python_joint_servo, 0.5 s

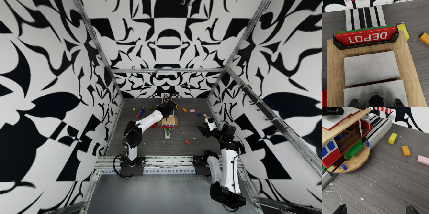R joints -22 33 41 -48 -46 -31, 214 -260 241, 75 47 -46, 53 -85 0, 60. L joints -44 107 94 -35 -23 -25, 404 2 210, 70 -15 -70, -19 -98 1, 36. Camera -116 79 904, 62 -1 -78, -1 -100 1
right.servo_j([-0.377, 0.584, 0.708, -0.840, -0.808, -0.550])
right.gripper.move(0.060)
left.servo_j([-0.769, 1.871, 1.641, -0.609, -0.404, -0.433])
left.gripper.move(0.036)

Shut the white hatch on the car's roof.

right.gripper.move(0.061)
left.servo_j([-0.769, 1.873, 1.625, -0.595, -0.405, -0.432])
left.gripper.move(0.037)
